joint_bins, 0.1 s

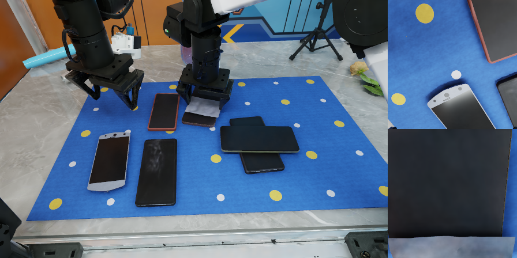R joints 42 133 108 -60 5 58, 360 -5 25, 13 0 -99, -29 -96 -4, 78. L joints -23 94 73 -65 0 3, 284 186 106, 6 -3 -100, -43 -90 0, 90. Camera -108 26 392, 72 0 -70, -3 -100 -3

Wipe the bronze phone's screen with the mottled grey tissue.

125 132 135 125 128 125 182 128 128 128 128 128 128 241
